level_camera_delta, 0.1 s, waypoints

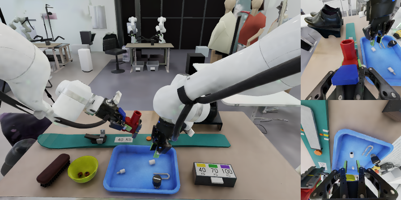R 20 520 512, -33 94 -10, 31 1 -95, 32. L -99 483 647, 81 59 3, 3 0 -100, 45. Camera 590, 0 47 88, 100 0 0

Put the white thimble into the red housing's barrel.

R500530500500500500499 L500499500500500501460
